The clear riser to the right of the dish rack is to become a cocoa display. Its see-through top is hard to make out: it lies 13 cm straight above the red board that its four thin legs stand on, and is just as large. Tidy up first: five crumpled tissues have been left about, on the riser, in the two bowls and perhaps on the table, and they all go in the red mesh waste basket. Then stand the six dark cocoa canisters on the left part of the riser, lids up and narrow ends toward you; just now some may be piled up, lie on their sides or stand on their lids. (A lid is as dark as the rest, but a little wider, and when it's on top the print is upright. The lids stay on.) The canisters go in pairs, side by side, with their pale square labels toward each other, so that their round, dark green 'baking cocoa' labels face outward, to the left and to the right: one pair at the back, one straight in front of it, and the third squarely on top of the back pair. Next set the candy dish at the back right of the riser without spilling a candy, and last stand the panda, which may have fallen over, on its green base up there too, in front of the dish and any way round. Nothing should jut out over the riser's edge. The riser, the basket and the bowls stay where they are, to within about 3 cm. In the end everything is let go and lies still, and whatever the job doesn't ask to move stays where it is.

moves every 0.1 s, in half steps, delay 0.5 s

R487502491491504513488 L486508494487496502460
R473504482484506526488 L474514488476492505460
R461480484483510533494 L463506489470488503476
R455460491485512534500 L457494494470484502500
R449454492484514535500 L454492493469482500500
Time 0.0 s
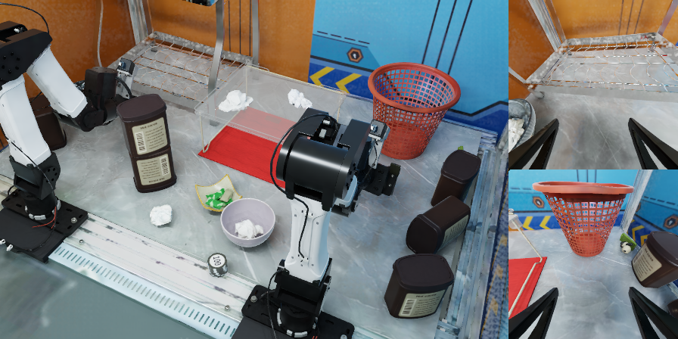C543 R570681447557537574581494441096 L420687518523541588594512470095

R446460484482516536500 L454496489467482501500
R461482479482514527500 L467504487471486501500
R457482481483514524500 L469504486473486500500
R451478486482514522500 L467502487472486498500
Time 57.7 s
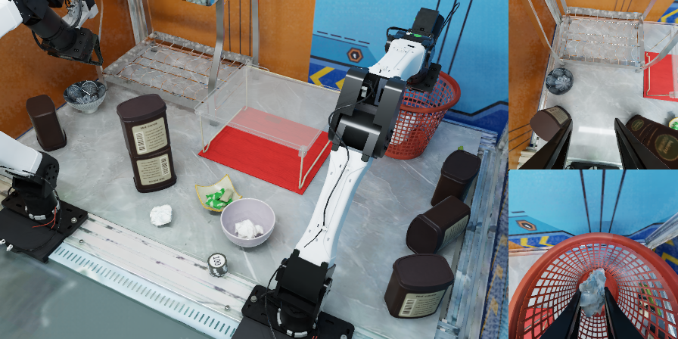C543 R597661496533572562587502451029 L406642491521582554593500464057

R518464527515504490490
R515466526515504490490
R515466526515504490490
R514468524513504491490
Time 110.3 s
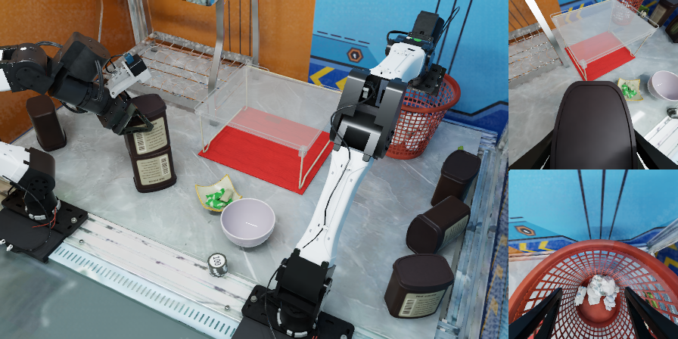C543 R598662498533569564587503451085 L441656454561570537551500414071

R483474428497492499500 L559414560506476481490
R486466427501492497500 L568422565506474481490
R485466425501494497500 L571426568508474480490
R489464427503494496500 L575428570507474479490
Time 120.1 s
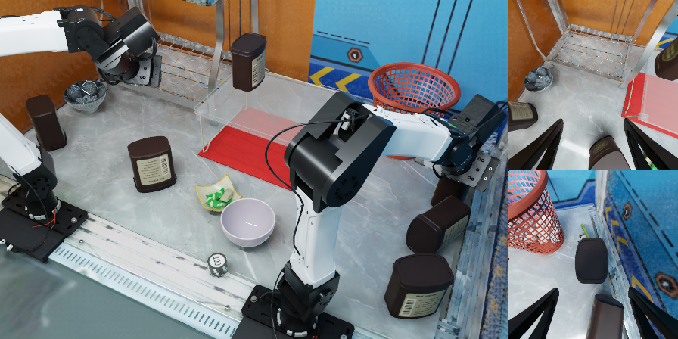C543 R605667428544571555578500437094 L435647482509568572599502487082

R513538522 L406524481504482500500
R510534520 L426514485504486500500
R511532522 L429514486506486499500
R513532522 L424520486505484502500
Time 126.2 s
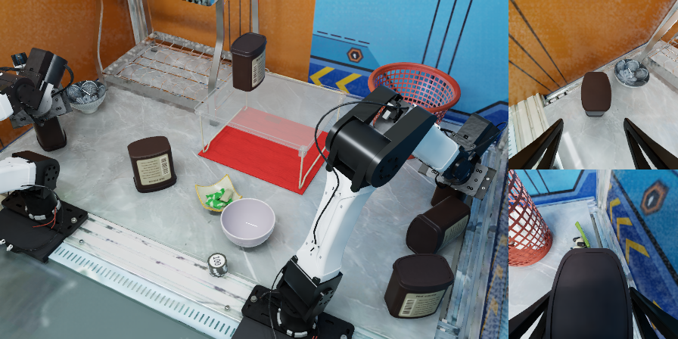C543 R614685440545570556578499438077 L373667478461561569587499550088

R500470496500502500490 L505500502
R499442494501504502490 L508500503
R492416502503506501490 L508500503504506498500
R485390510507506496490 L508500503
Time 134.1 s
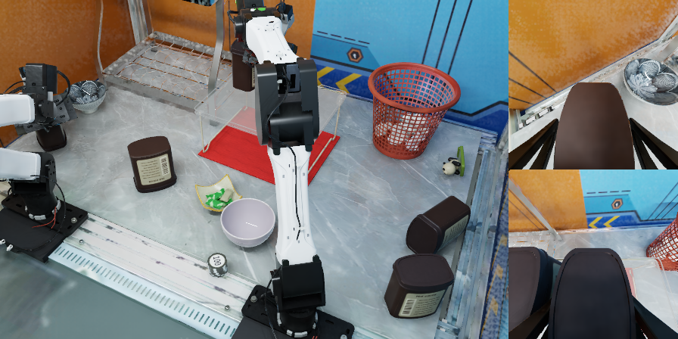C543 R515651501533570563588501453072 L366684493460560570587499550094

R502500495499500498514 L500500500500500500460
R497500495497498499512 L500500500500500500460
R496500493497498499511 L500500500500500500460
R496500493 L500500500500500500460
R497494486493498499500 L500500500500500500460
R498486479490498498500 L500500500500500500460
R497464470488498499500 L502478495496500497490
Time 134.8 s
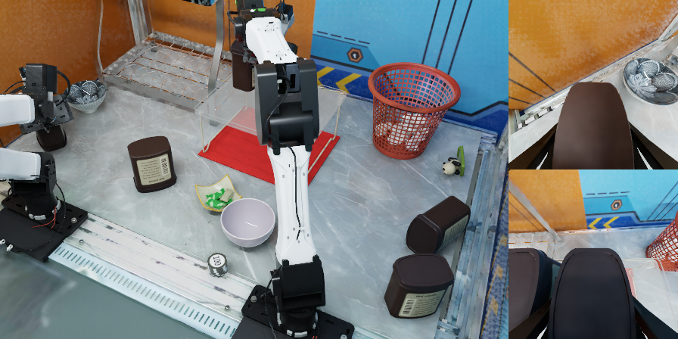C543 R515651501534570563588501452077 L366684493461560570587499550071

R496446469487498497500 L504458489495498494490
R495426467488494499500 L513430491492496479490
R497426462488492499500 L520402499498492465490
R506454439485490501500 L528400506503490456490
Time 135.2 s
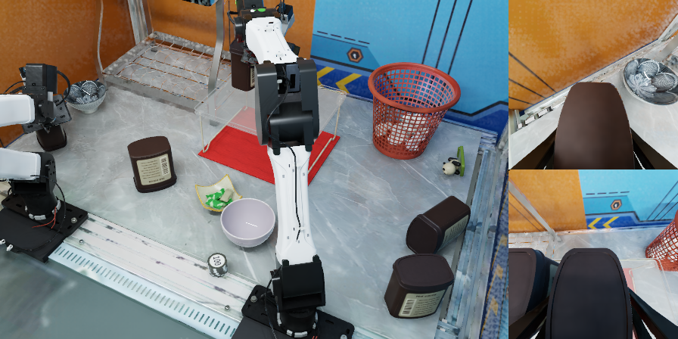C543 R515651501534570563588501452083 L366684493461560570587499550066

R514480420483488502500 L531418505501488453490
R514502429482488500500 L524456495497490462490
R515488421489488501500 L523474493494490465490
R523482420495490503500 L523476493495490467490
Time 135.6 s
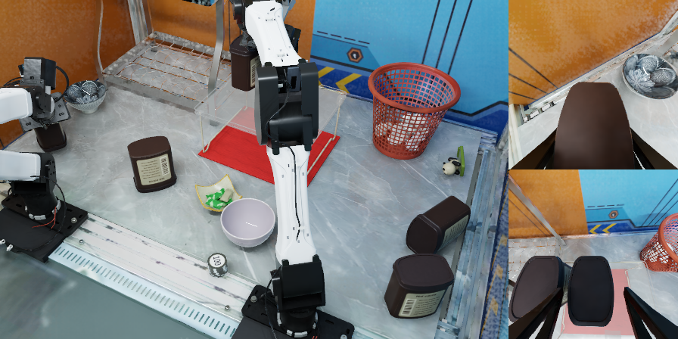C543 R515634499533568566588503453083 L368679491466567566587496549066

R527492415493490504500 L524466499498490468490
R528492417495492504500 L525458506501488466490
R525496419495490504500 L525460506499488467490
R525506414493490504500 L526466503498488465490
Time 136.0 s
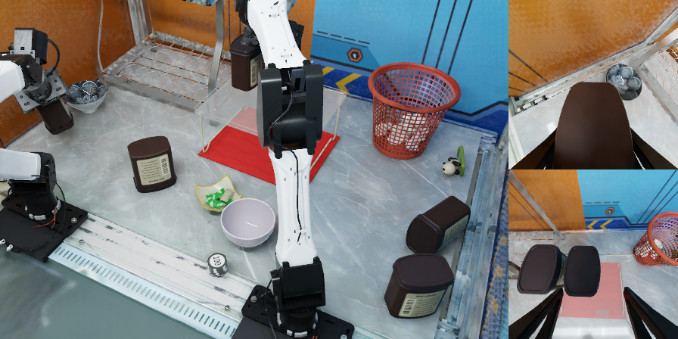C543 R515634490532572562589500455083 L372671492476573564583482552066

R516502441495490503500 L517468503501490475490
R516502441497492504500 L517470503499488476490
R517508436495492504500 L520470504498488474490
R524518417491492504500 L525470506497486470490
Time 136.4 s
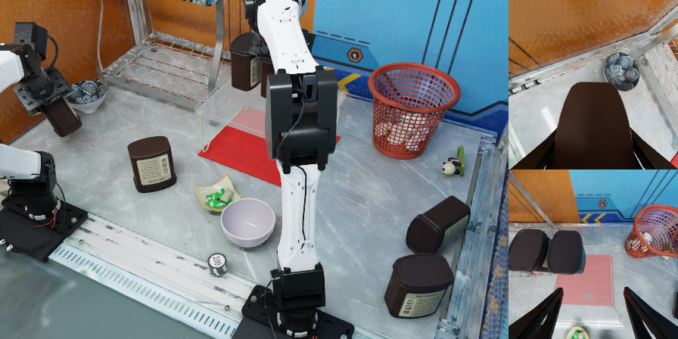C543 R520634477531574560590498456083 L376671490486581557578474556066

R517506438495494503500 L519470506500488478490
R514504437495494503500 L518472505499488476490
R515514430493494504500 L520472504497488475490
R522524413489494505500 L524472504494486470490
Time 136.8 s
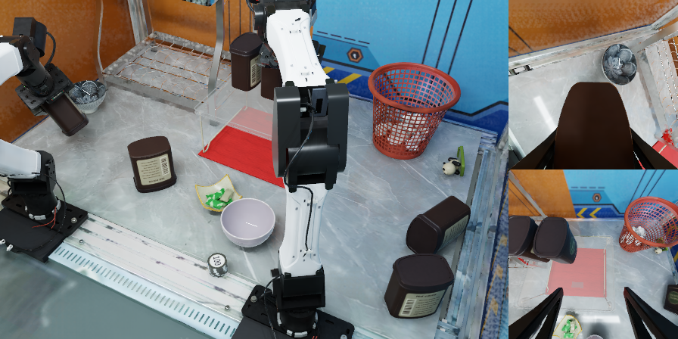C543 R524635466530575559590498456083 L379671488494585552572467561066

R517514434491494504500 L519472506497488477490
R514512433493494504500 L521474503497488475490
R513522427489494505500 L522476500494488474490
R520532410487496504500 L527476500492486470490
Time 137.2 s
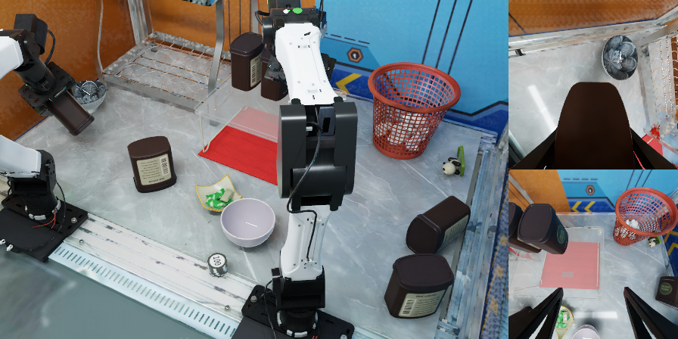C543 R528637455530577557590498456083 L383671487502588547565463567066

R513518431489496505500 L520476504496488478490
R510518430489496505500 L521476501495486476490
R512526425487498506500 L522478500492486475490
R519536406485502505500 L527478500489484470490
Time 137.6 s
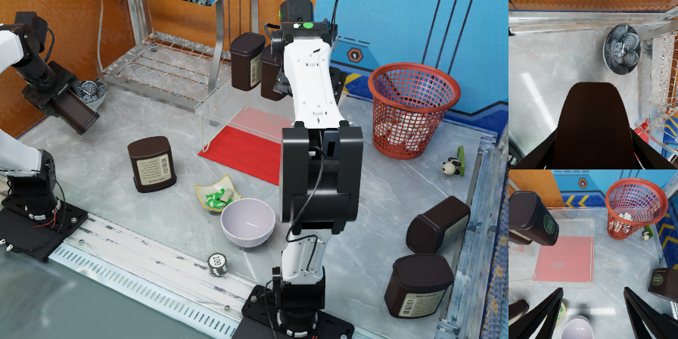C543 R532639445530578555589498455083 L386671487510590542557461572066

R519532399486504507500 L530480498487484469490
R519530402488506508500 L532480498486482467490
R518534404487506509500 L533480495486482467490
R513538404487508509500 L533480495484482468490
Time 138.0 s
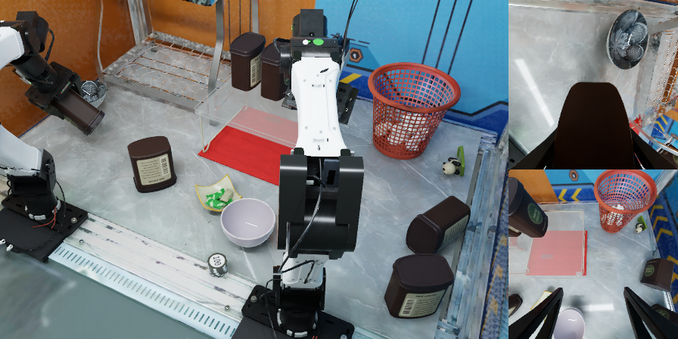C543 R536640436531578554588498452083 L388672486516591537551460576066

R513538404487512509500 L533480495483482466490
R510536408487512511500 L533480495481482467490
R513536409487518511500 L535480494481480465490
R514536411488520512500 L537480493478480464490
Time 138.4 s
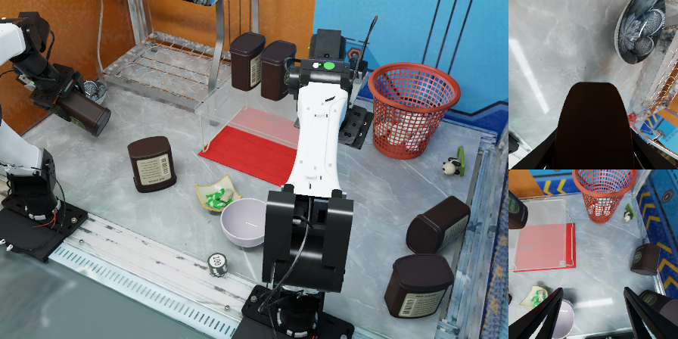C543 R542643420535580550583498444083 L392673485526592530539461583066

R507534423490518512500 L533480495481482467490
R507534423492522511500 L537484493478480464490
R509536424493526512500 L541486493474478461490
R513538422493532512500 L543494492469476460490
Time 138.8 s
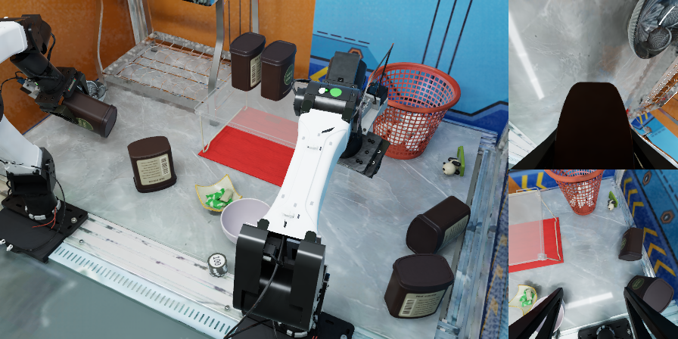C543 R548646407540581544575499434083 L396674484535591523528466590066

R514536424495534512500 L545502491465474457490
R510536435497532513500 L540514491468474458490
R511536437499532512500 L539526492469474460490
R516538443500532509500 L530538494473478464490
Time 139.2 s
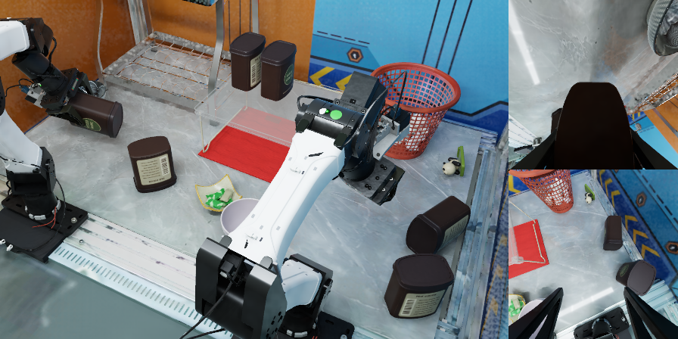C543 R552649396546581536563499422083 L399675483544588519518471594066

R520538450504530507500 L524546499479480470490
R512526474504516505500 L519526502486484476490
R514524484505510502500 L517514503493490481490
R513524491505506502500 L515504504497494484490
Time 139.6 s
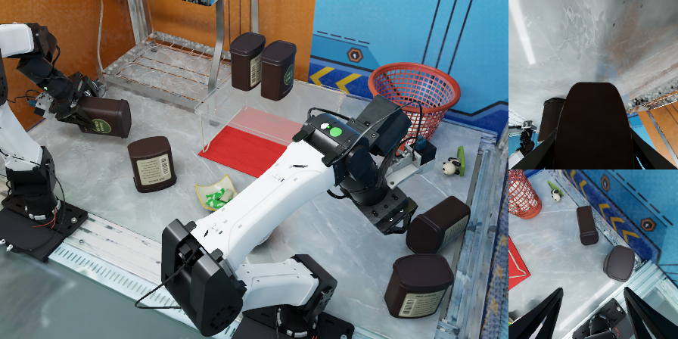C543 R558653383552583522540499408083 L404679483554583512505483598066

R516528488504508503500 L513508498495494485490
R510520493 L512504492491496487490
R507520501504498503500 L511500490491496487490
R504522505504496505500 L513496491491496487490
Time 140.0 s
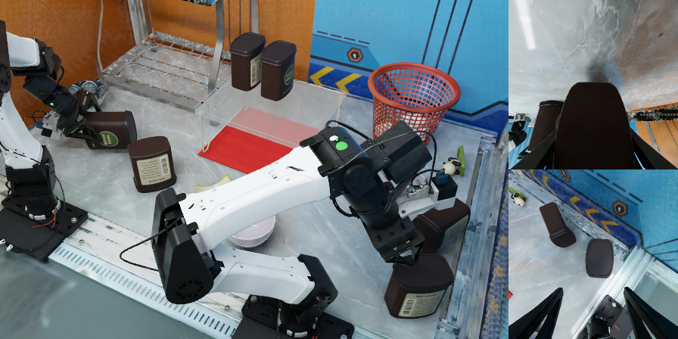C543 R562658373554584509519499402083 L406688482560579508496493600066

R503526505504496507500 L513498489491496487490
R503524505504496507500 L514498487489496487490
R498518505504494507500 L510500484488496490490
R493516504502494508500 L506502479486496494490
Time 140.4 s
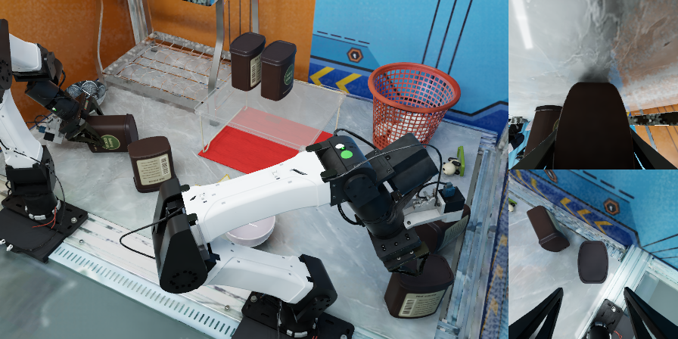C543 R565661370555584506512499401083 L406691482561579509496492600066

R492510506503494505500 L503504479485496496490
R490510507503494505500 L500508478485496496490
R490510507503494505500 L500508478486496498490
R490510507503494505500 L500508478485496496490
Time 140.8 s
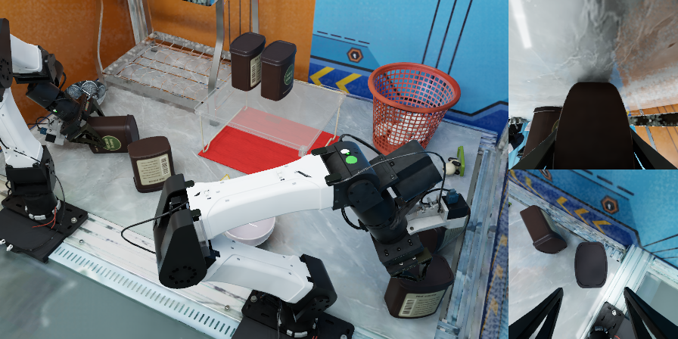C543 R566664369554584505510499401083 L406692482562578509496492600066

R491508509503494505500 L500508478485496496490
R491508509503494505500 L500508478485496496490
R490508507503494505500 L500508478486496498490
R490508507503494505500 L500508478486496498490
R490508507503494505500 L500508478486496498490
R490508507504494507500 L500508478486496498490
R490508507504494507500 L500508478486496498490
R490508507503494505500 L500508478486496498490
R491508509503494505500 L500508478486498498490
R491508509503494505500 L500508478486498498490
R490508507503494505500 L502508477487498500490
R490508507503494505500 L502508477485498501490
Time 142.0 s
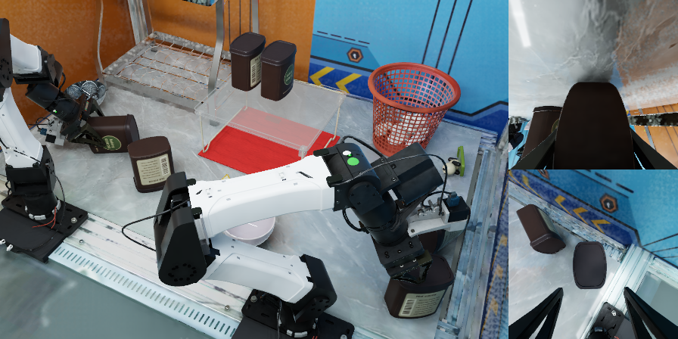C543 R566665369554584504510499400083 L406692482562578509495492600066

R490508507503494505500 L502508477485498501490
R490508507504494507500 L502508477487498500490
R490508507503494505500 L502508477487500500490
R490508507503494505500 L502508477487500500490
R491508509503494505500 L502508477487500500490
R490508507503494505500 L502508477487500500490
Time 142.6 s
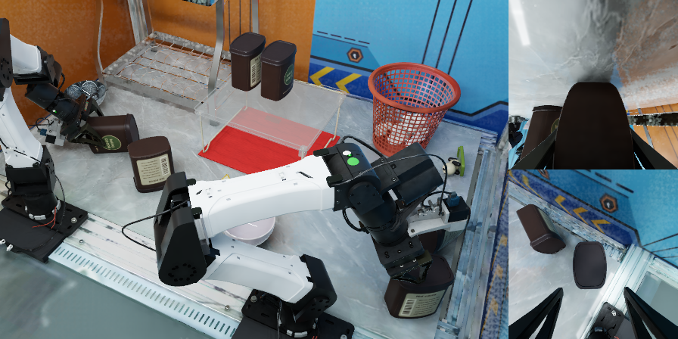C543 R566665369554584504510499400083 L406692483563577510494493600066

R490508507504494507500 L502508477487500500490
R490508507503494505500 L500508478487500500490
R490508507503494505500 L502508477487500500490
R491508509503494505500 L502508477487500500490
R490508507504494507500 L502508477487500500490
R489510510504492507512 L507498483488498495530
R487510511504492509512 L514488488490498489530
R487510511504492509507 L514486488491498491526
R487510511504492509500 L512482497496500491500
R487510511504492507500 L498466487495502494500
R487510511504492507500 L488450475492506493500
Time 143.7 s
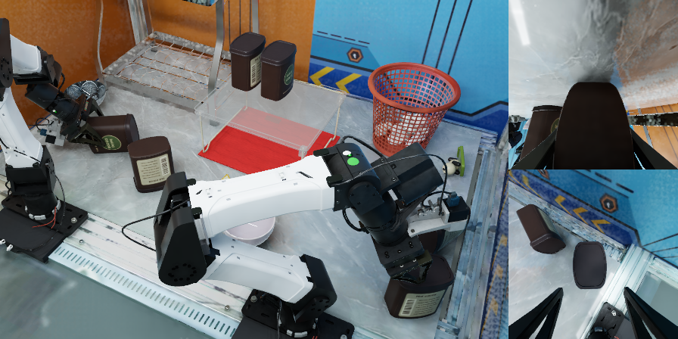C543 R566665369554584504510499400088 L406692482563577509494493600069

R488510508504492507500 L470426479496506495500
R488510508504492507500 L460410482500508496500
R488510508504492507500 L461410484503510496500
R488510508504492507500 L463414483513520503500
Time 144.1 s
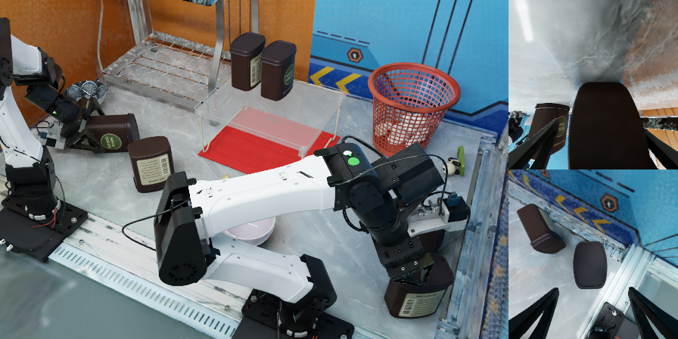C543 R566665369553585505510499400094 L407692480564576506493498600094

R488508508504492507500 L464416482519530511500
R488510508504492507500 L475424481526538516500
R488510508504492507500 L484434481529544517500
R488508508504494507500 L498450474527546518500
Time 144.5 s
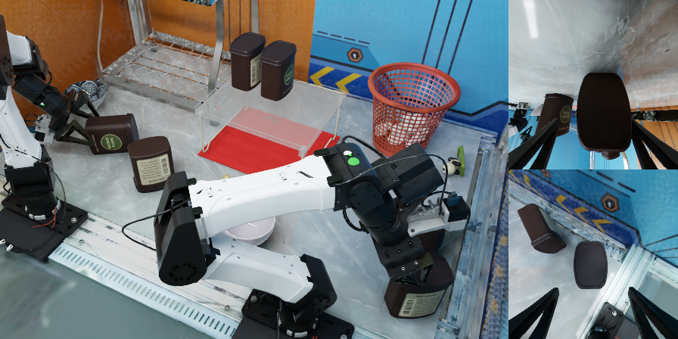C543 R566665369553585505510500401094 L401685479565576505492501600094

R488510508504494507500 L506458472527548518500
R488510508504494507500 L514462473529550517500
R488510508504494507500 L515462477529550517500
R488510508504494507500 L518464478528550515500
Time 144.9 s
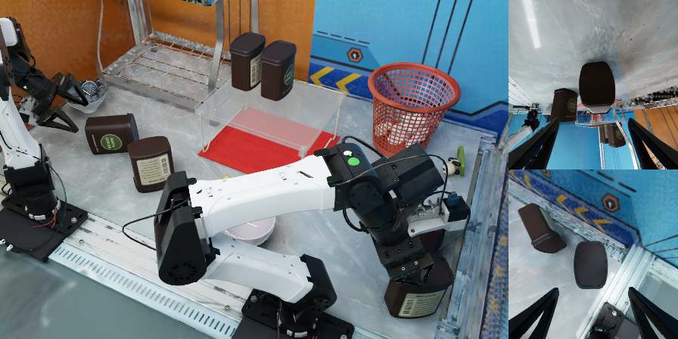C543 R566665369553585505511500401094 L395674479562578505503492600094

R488508508504494507500 L519466480528550515500
R488508508502494508500 L519468480529550515500
R489508505501496506500 L519470480529550515500
R490508503501496506500 L520470481529550513500
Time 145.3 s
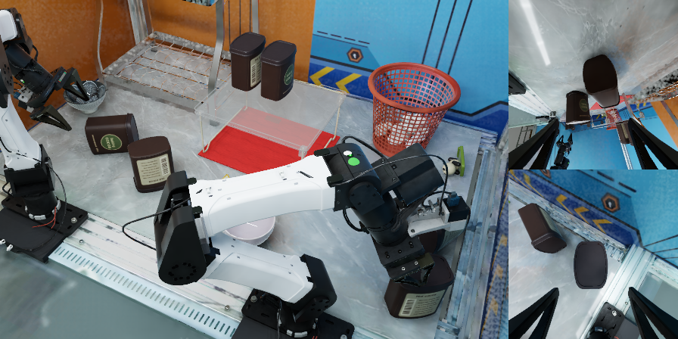C543 R566665369553585505511500401094 L396670476557582501525482595094

R492506502 L518470482530550512500
R490506503 L519470484530550512500
R492506502 L519470484530550512500
R492506502 L519470484531552509500
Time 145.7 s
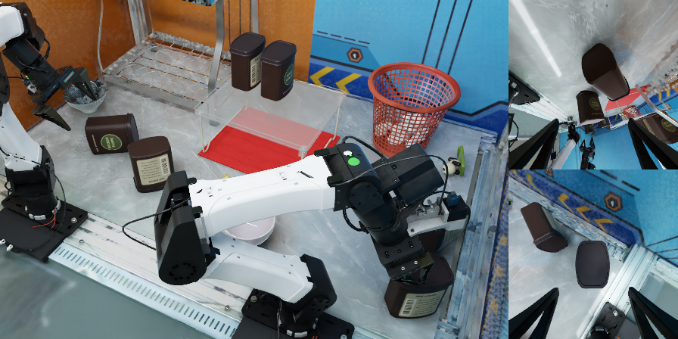C543 R566665370552585507512501401094 L401667472550586497551474582094

R492506502 L518472487531550509500
R491506500 L518472487531550509500
R492506502 L521472488532552506500
R492506502 L519470489532552506500
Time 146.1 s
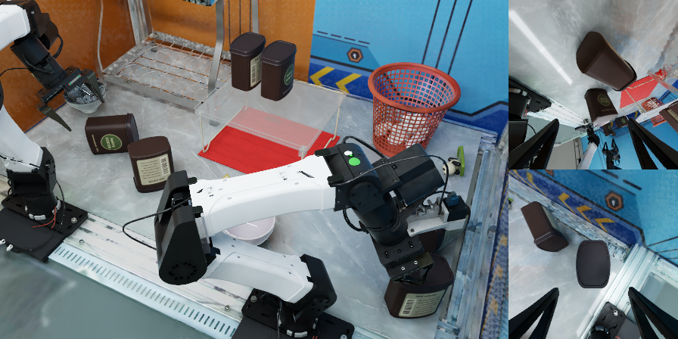C543 R566665370552585507512501401094 L405666469544589494571469564094

R492506502 L519470489531550505500
R492506502 L520470490533550504500
R492506502 L522470489533550504500
R492506502 L522470491535552503500
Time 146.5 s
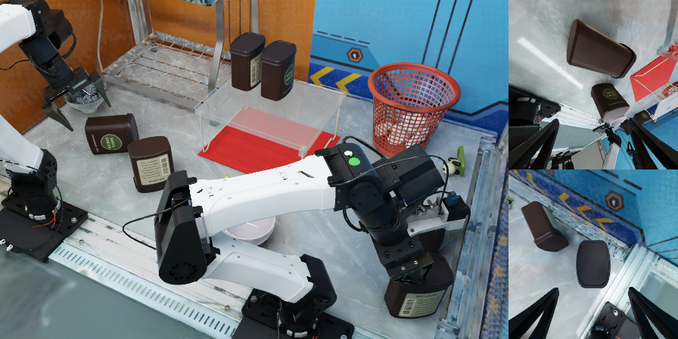C543 R566665370552585508512501401094 L408664466540591493584467544094

R496504500 L523470493534552501500
R500504500500500500500 L522470496535550498500
R505506502 L523470497535550498500
R509516505 L526468498537550498500
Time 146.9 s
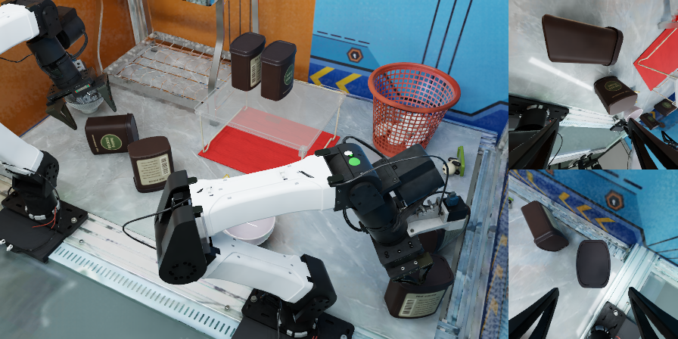C543 R566665370552585508513501401094 L412663462536593493592466518094

R516522505500500496500 L529468499538552495500
R522528505501502493500 L530468501538550495500
R528528506503500492500 L530470501537550493500
R533524508502500490500 L530470503539550492500
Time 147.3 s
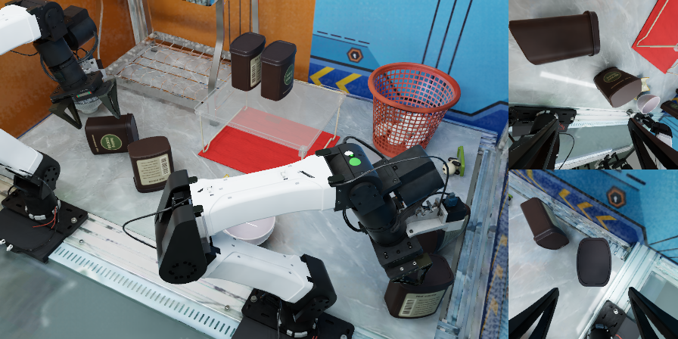C543 R565666370550586508513501401094 L415662459532595493594468491094

R537522507502500490500 L531470505539550492500
R538522506502502490500 L533470504539550492500
R538522506502502490500 L535472503539550492500
R537522507501500488500 L536474505539550490500
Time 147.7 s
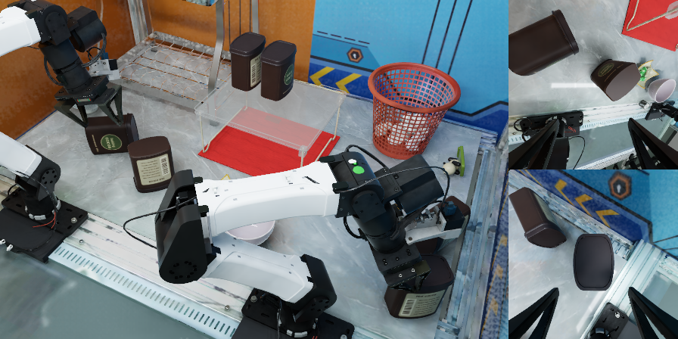C543 R565671370548587508513501401094 L419661455529596495589471465094

R537522507501502488500 L538476506541550489500
R536520505501502488500 L542480508540550487500
R535516503502502490500 L546488507540550487500
R530512501502502490500 L546496508536544487500
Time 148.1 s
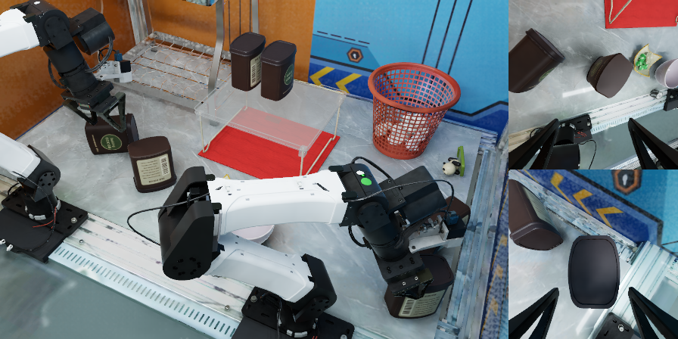C543 R569678371548587508513501401094 L423660452528596500575478438094

R526506503500502491500 L546498508533538486500
R523502502500502491500 L543496510530530483500
R521498501500502491500 L535488512523522484500
R515500499501502493500 L529486513520516486500
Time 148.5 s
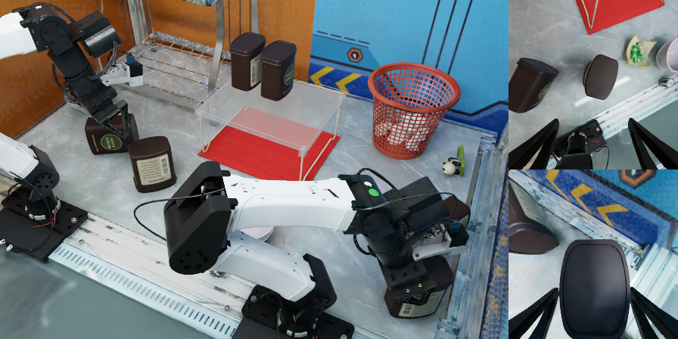C543 R572684372549587508513501401094 L428660451531595506557487419094

R513500498500502496500 L523486511516512488500
R511500499 L521492507513510489500
R510502497 L519494506511508490500
R510500497 L519494506511508490500
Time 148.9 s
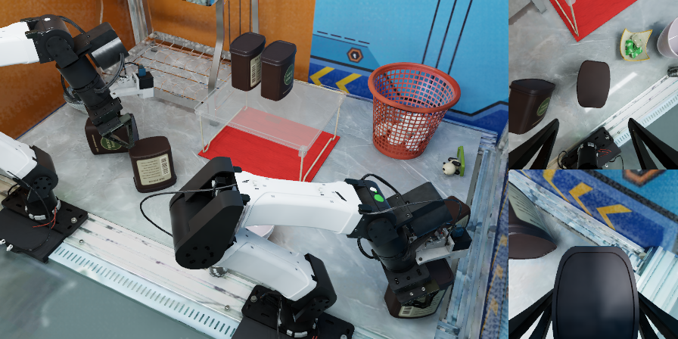C543 R573685372549587508513501401094 L431664450532594508544493410094

R510500497 L518494505511508490500
R510498497 L518488505508508489500
R510496497 L519482506510506488500
R508496498 L518478509510506488500
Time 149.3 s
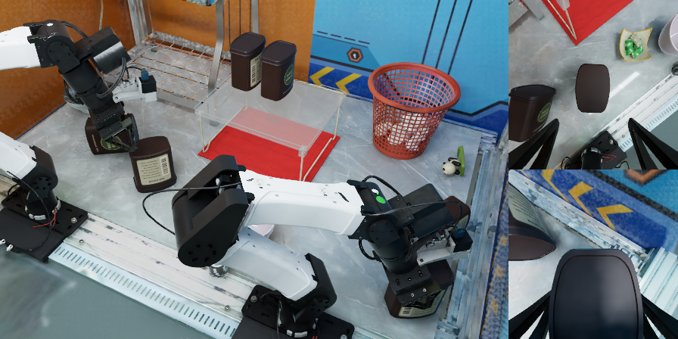C543 R574686372549587508513501401094 L432665450533594510540496408094

R508496498 L518478509510504488500
R508496498 L515480508508504489500
R508496498 L515480508508504489500
R508496498 L514480506508504489500
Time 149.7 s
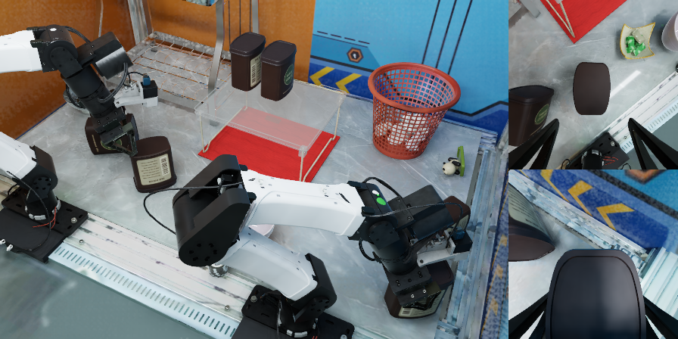C543 R574687372549587508513501401094 L433668450533594510538496408094

R508496498 L516480505508504489500
R506496499 L514480506508504489500
R504496498 L514480506508504489500
L514480506508504489500
L514480506508504489500
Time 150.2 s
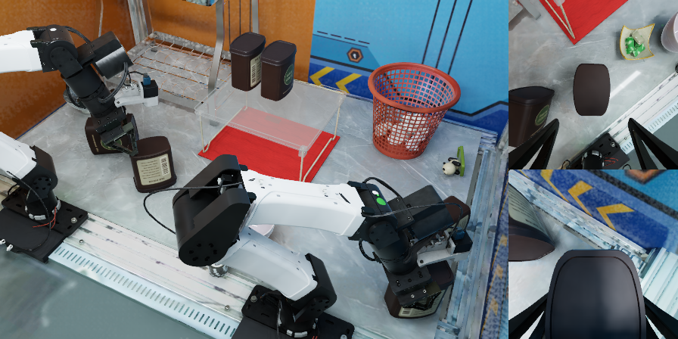C543 R574687372550586508513501401094 L433667450533594510538496408094

L514480506508504489500
L514482506506504490500
L512484505505504493500
L509488505505502496500
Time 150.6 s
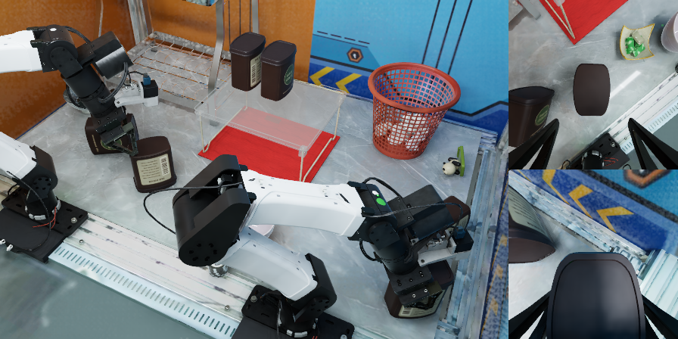C543 R575687372551586508513501401094 L433667450533594510538496408094

L506490504
L505490502
L505490502
L505490502
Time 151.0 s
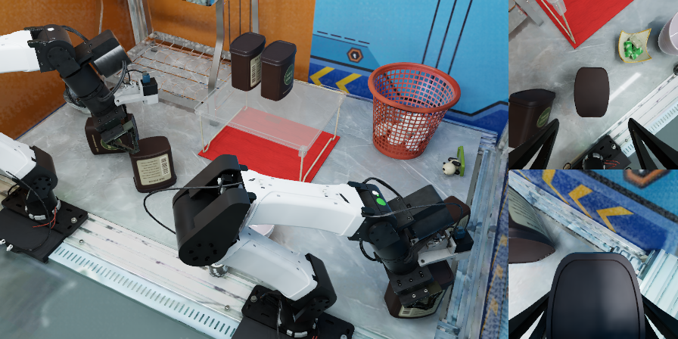C543 R575687372551586508513501401094 L434666450536593512537497407094

L505490502
L505490502
L505490502
L505490502
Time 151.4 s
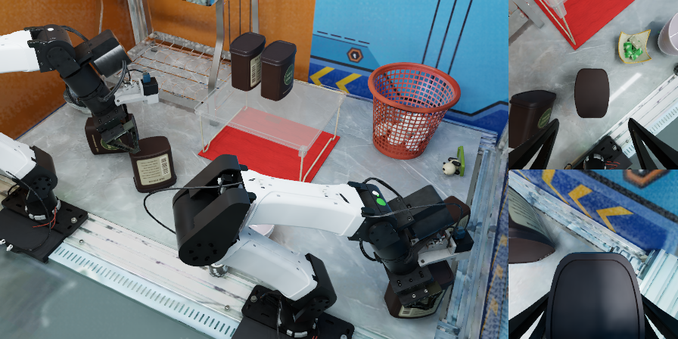C543 R575687372551586508513501401094 L434666450536592512537498407094

L505490502
R500500500500500500460 L505490502
R500500500502500499460 L506490504
R500500500500500500460 L506490504
R501502502500500500460 L504494503
R499502503500500500460
R501500502502500499460
R495476498501502502490
R488454495500504504490
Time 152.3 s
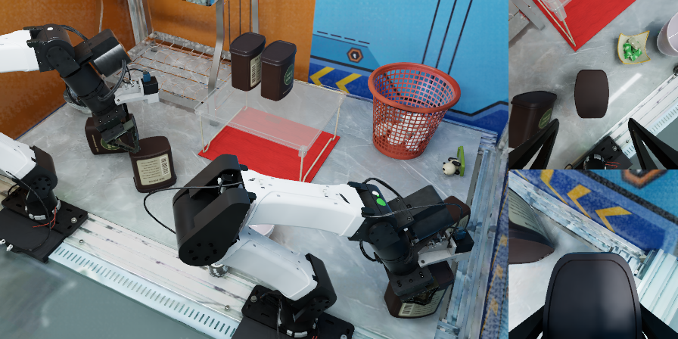C543 R575687372551586507512501401072 L435665451537592513536498407094

R487428506502508504490 L501498502
R492404520504508498490 L504498503501500497500
R502390530505510493490 L504498503
R494406552507504492490 L506504504
R485430565506500495490 L506512504
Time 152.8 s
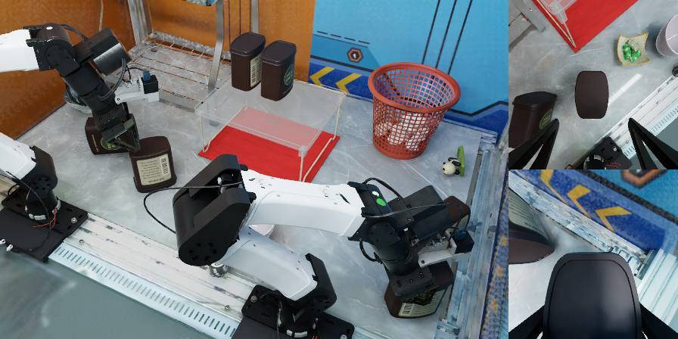C543 R574687371550587507512501401072 L435665451537592513536498407094

R476450574505496497490 L507520505502502499500
R474458575507496496490 L505530506
R479458575508496494490 L504538505
R481456579509496491490 L503540505
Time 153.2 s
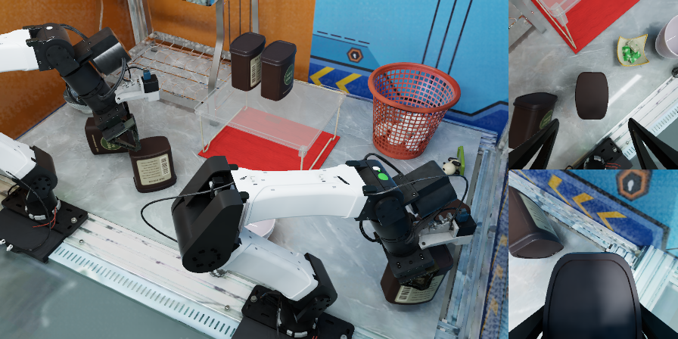C543 R572674375548588506512501401072 L435665451538591513536498407094

R492460557509502491490 L502534504502502504500
R492460557510504488490 L503534505
R489462563510504488490 L504536505
R482462580509498487490 L506540504
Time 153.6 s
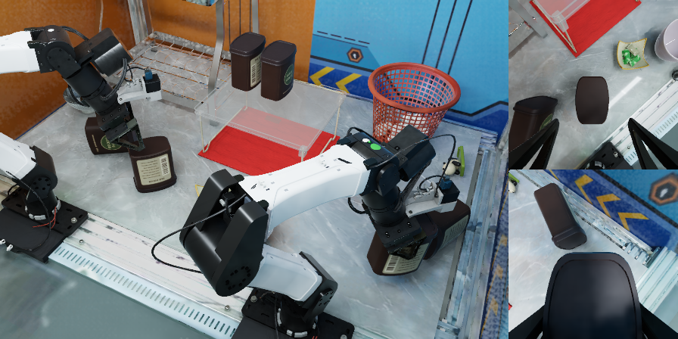C543 R567672387544589511521501402072 L437666452540590514536499407094

R490462565512502488490 L504536503
R493462563514506487490 L504534503
R492462571517508485490 L504534503
R484464590516506483490 L505540502
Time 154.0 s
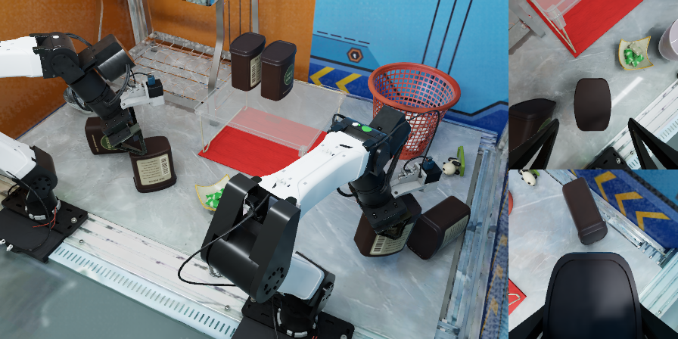C543 R561671397543589513528501404072 L438669452541590515535500406094

R491464576519506484490 L503536501
R493478572519510484490 L503536501
R493490572521512483490 L504538503
R489500581519510484490 L503542501
